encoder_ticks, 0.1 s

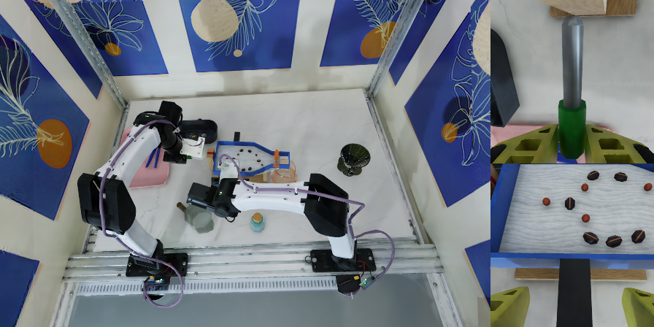R joints 74 111 87 -53 49 73, 238 46 138, 76 -7 -64, -9 -100 0, 65. L joints -13 94 81 -64 3 84, 339 216 148, 21 -10 -97, -97 10 -22, 16. Camera -177 -33 935, 52 4 -86, -1 -100 -5
2887,3306,3033,1450,2606,2876,65,1895,3121,2975,1323,2083,2998,16

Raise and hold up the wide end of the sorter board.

2887,3306,3033,1450,2606,2876,63,1892,3113,2977,1339,2081,2991,0
